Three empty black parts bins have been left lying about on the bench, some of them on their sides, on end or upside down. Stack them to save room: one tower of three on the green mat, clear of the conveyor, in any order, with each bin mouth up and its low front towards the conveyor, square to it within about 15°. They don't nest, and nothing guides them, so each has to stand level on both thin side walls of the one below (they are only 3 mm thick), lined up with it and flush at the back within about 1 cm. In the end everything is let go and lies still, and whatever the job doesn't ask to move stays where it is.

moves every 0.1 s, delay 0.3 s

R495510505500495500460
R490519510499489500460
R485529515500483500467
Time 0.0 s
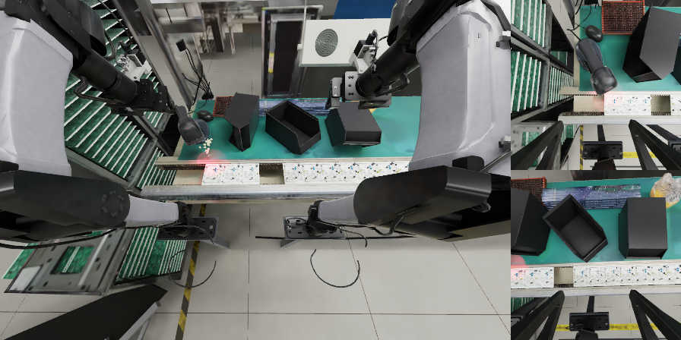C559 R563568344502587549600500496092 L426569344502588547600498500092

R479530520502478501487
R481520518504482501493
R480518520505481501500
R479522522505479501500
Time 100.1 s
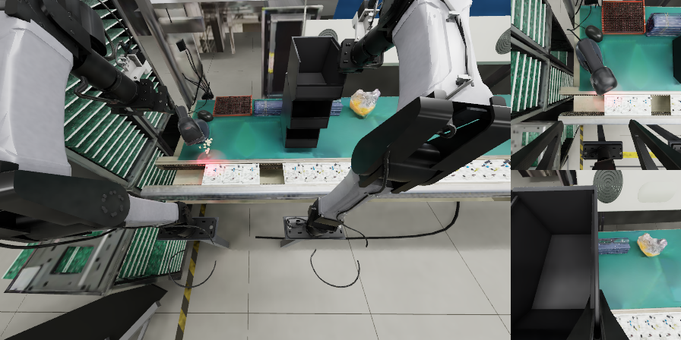C559 R569559381503568573600500496004 L426569344502588547600498500092

R500504500
R500504500
R500504499499500500528
R500503499499500500528
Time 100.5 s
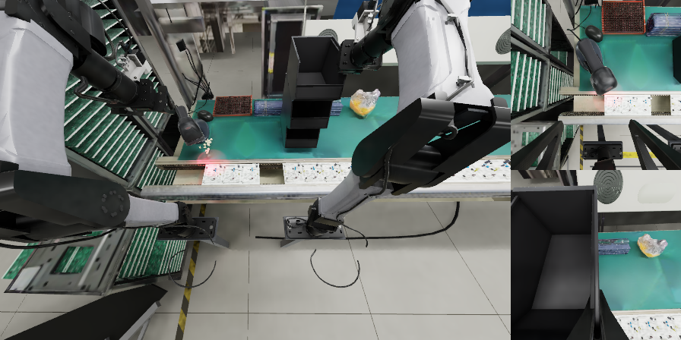C559 R569560381503568574600500496004 L426569344502588547600498500092

R500505498498500500519
R501512496495501500500
R501515497494501501500
R501514497495501500500
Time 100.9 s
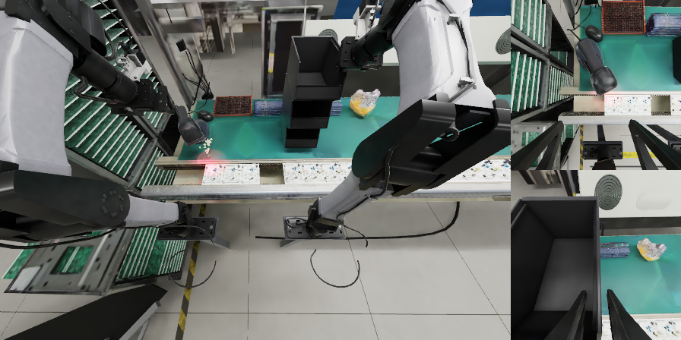C559 R569557382502564577600500497030 L426569344502588547600498500092

R501511497495501500500
R502510497496501500500
R502506498497501500500
R501506498497501500500
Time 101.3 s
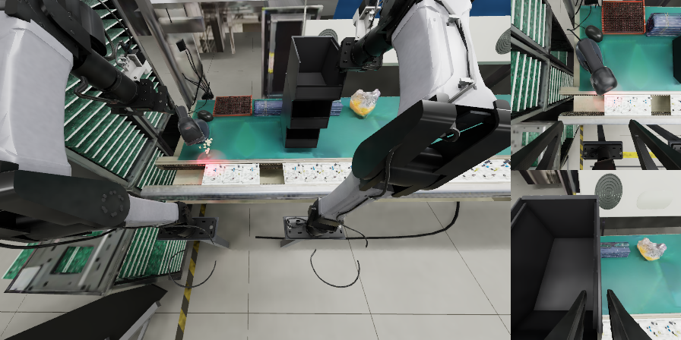C559 R569558381502565576600500497030 L426569344502588547600498500092

R501505499
R501504500
R501503501
R501502501
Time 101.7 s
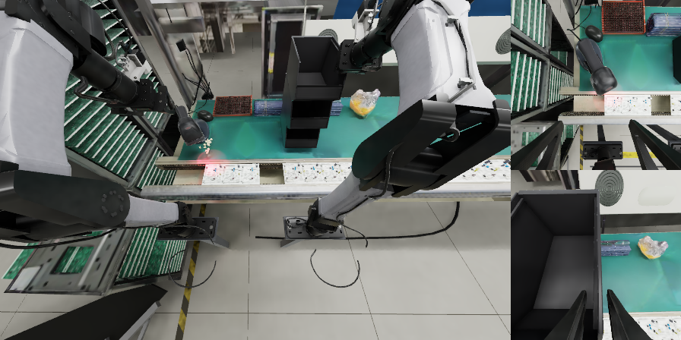C559 R569559381502566575600501497030 L426569344502588547600498500092

R501501502
R501501502
R501501502
hold
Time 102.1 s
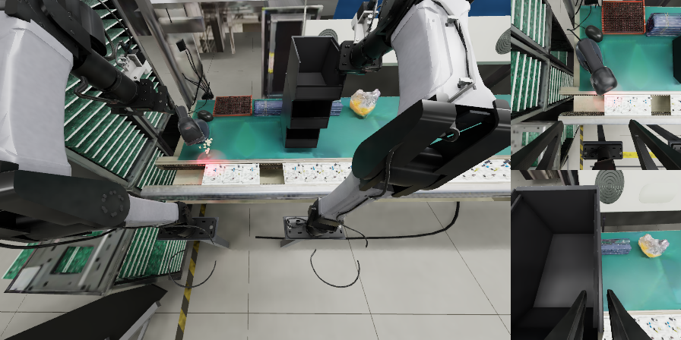C559 R569560380502567574600501497030 L426569344502588547600498500092

hold
hold
hold
R500498500
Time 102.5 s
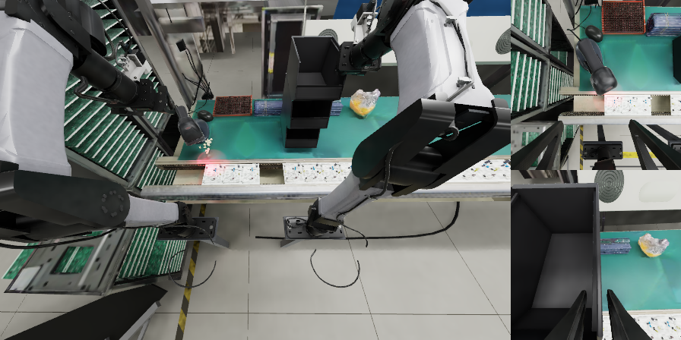C559 R569561381502568574600501496030 L426569344502588547600498500092

hold
R500496498501500500519
R500494496501500500519
R500492493501500500540
R500489491501500500540
R500485487501500500528
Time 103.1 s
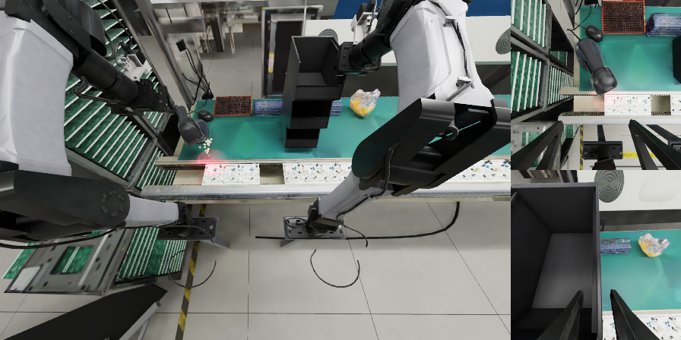C559 R569561381502568573600501496044 L426569344502588547600498500092

R500481484502500500508
R500479480
R499477477
R497471471
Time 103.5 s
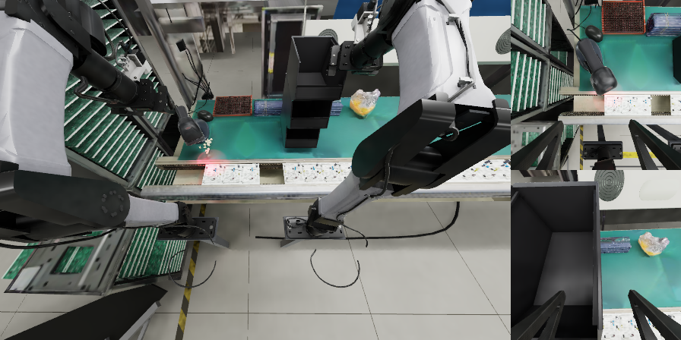C559 R569560379502569573600501496090 L426569344502588547600498500092

R496466465503499499500
R496469463503498499500
R495475465503498499500
R494483470502497499500
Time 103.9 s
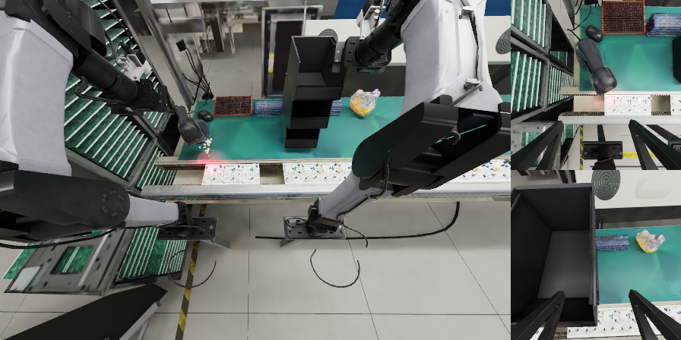C559 R570557376503570572600501494091 L426569344502588547600498500092

R493488476502496500500
R494490480502496500500
R494490481502496500500
R492490481502496500500
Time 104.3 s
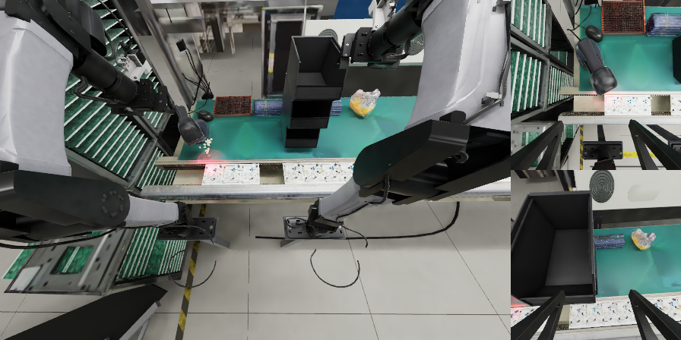C559 R570551368505569572600500493091 L426569344502588547600498500092

R492490481503496500500
R492490483503496500500
R493491486503496500500
R493495489502496500500
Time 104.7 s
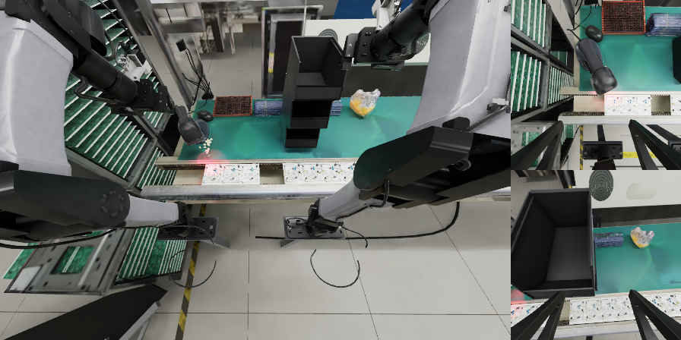C559 R570550365505569572600500493091 L426569344502588547600498500092

R493496491501496500500
R493496491501496500500
R494496491501496500500
R494496492502497500500
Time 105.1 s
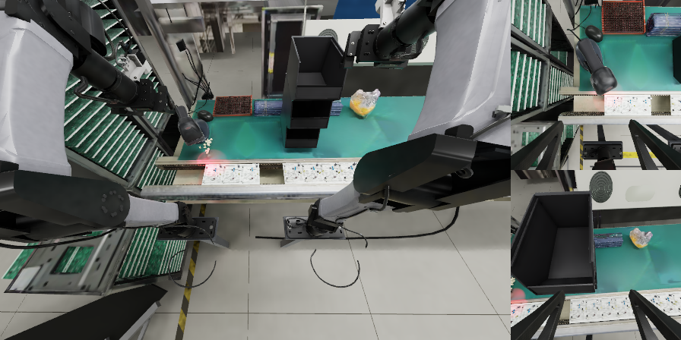C559 R570549363505568573600500493091 L426569344502588547600498500092

R496497494
R497499498
R500501502
R501503503
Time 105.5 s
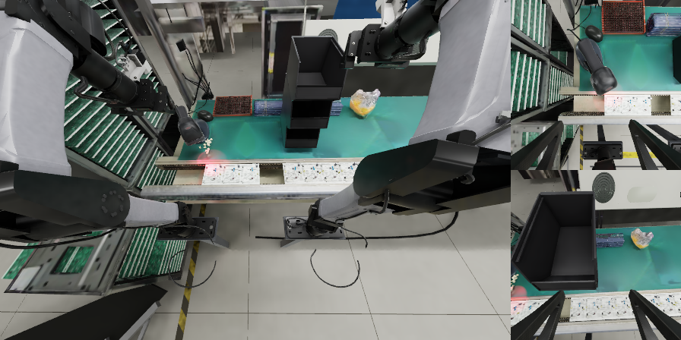C559 R569548361504568573600500495091 L426569344502588547600498500092

R501503503
R502502503
R502501503
R501500503
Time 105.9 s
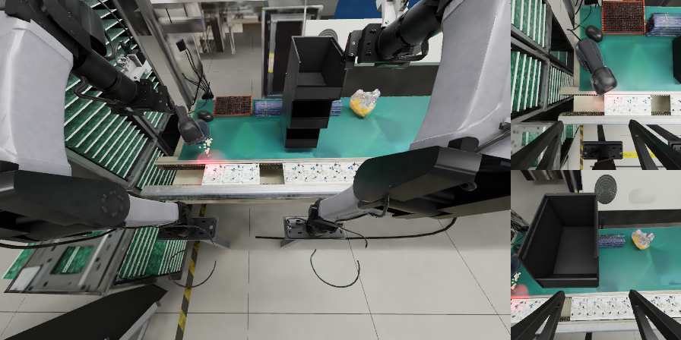C559 R568547360503567574600500496091 L426569344502588547600498500092

R501500503
R501500503
R501500503
R501500503
R501500503
R501499502
R501498501
R501498501
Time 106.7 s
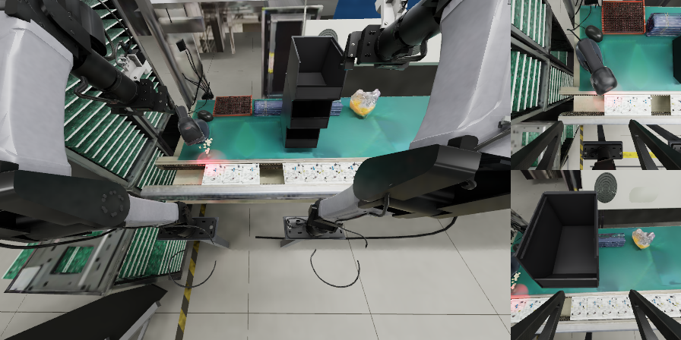C559 R568548361503568574600500496091 L426569344502588547600498500092

R501498501
R501498501
R501498500
R500498500
hold
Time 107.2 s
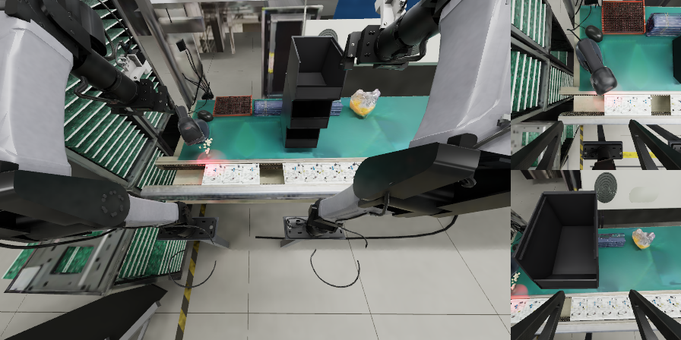C559 R568548361503568574600500496091 L426569344502588547600498500092

done
